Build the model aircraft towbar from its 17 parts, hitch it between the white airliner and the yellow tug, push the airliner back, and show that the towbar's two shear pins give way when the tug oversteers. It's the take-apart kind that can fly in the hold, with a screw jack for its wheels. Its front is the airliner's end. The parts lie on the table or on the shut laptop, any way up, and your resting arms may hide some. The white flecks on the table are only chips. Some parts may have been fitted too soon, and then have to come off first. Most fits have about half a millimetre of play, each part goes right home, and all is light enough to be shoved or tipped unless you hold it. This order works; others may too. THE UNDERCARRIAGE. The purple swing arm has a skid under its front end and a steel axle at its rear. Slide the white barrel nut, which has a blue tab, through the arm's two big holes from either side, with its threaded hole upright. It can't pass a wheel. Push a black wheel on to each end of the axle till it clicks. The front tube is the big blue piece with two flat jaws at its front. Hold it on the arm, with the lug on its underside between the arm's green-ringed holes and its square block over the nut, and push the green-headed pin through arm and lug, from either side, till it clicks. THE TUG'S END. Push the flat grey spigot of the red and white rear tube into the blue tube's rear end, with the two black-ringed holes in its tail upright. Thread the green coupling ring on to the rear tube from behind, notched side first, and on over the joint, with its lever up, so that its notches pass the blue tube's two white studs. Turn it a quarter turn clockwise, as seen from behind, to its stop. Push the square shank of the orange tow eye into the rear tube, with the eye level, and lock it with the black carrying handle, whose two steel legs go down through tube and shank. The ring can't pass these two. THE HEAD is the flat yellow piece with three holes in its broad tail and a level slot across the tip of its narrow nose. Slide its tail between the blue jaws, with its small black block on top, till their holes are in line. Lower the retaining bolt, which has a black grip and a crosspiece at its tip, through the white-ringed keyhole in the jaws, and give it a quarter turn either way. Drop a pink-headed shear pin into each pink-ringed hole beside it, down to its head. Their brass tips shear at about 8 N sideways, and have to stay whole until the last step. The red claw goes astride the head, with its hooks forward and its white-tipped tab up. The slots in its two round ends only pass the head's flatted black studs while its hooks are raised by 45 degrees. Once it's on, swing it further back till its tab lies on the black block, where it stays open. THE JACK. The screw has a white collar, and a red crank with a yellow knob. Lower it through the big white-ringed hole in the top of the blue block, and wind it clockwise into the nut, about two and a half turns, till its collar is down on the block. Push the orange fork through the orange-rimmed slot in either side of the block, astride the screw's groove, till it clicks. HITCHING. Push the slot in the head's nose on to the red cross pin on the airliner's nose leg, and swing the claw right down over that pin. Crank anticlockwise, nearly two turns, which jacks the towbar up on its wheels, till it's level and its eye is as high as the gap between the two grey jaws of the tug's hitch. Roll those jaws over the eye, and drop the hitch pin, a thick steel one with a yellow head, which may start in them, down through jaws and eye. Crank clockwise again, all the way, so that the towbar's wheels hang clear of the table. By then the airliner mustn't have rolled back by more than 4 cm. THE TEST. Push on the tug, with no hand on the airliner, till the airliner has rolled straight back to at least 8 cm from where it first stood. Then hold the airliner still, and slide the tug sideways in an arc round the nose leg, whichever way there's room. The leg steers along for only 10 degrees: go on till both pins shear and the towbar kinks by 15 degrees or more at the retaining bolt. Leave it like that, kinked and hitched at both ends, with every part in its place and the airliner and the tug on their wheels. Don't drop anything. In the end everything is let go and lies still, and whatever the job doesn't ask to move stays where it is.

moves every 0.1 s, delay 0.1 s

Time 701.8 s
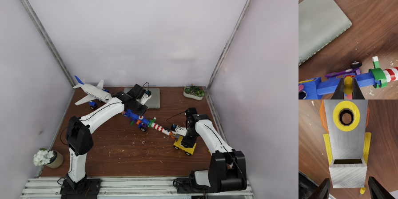C551 R558704332499600501550499587062 L492686377532587538576500436014

R501502498
R501502498
R505488494497500498500
R509474491495500496500
R523474495495502492500
R537481498495504487500
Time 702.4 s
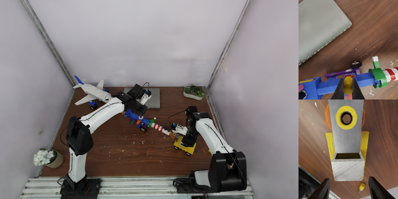C551 R559699333500600501550499587062 L492686377532587538576500436014

R544493497493504485500
R547502497492504483492
R548507499493503483492
R549510500493503483495
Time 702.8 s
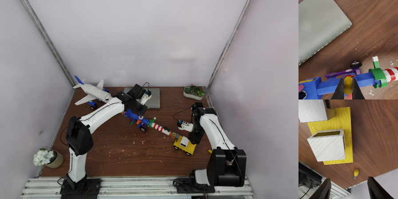C551 R570697334511599496555497583057 L492686377532587538576500436014

R548516500493503484488
R545521499494503485488
R541523497494502486493
R531519494495501489500
